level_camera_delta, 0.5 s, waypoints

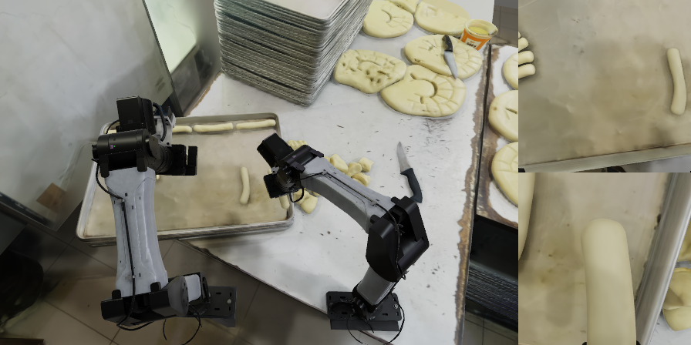R 52 754 400, -10 96 27, 95 0 33, 24. L -213 576 378, 3 88 48, 100 -1 -3, 95. Camera 894, -1 86 52, 100 1 0

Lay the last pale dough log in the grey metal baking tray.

R459556553501529499497 L500500500
